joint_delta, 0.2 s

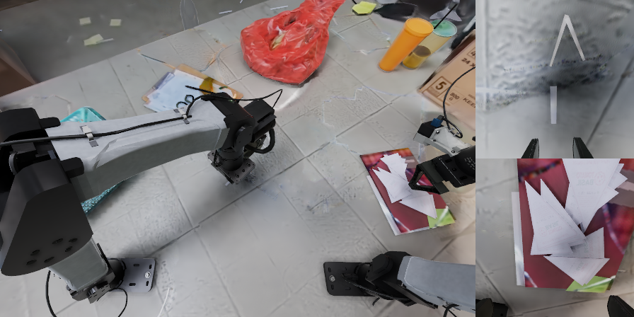R joints -33 88 70 -72 1 -50, 216 -453 120, -2 -1 -100, 30 -95 1, 92. L joints -49 116 89 -64 0 -6, 248 25 57, -1 1 -100, -68 -73 0, 29. Camera 58 7 558, 43 0 -90, 2 -100 0

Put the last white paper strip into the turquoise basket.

R497501517483491487501 L500500500500500500501
